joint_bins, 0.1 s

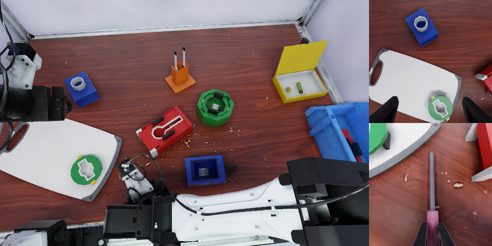R joints 85 112 68 -24 31 50, 114 109 27, 52 28 -80, 49 -87 2, 13. L joints -2 69 68 -62 1 1, 283 292 202, 45 -3 -89, -5 -100 0, 85. Camera 10 11 617, 44 -5 -90, -9 -100 0

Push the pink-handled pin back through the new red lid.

128 128 134 124 128 127 12 115 143 141 124 127 132 242
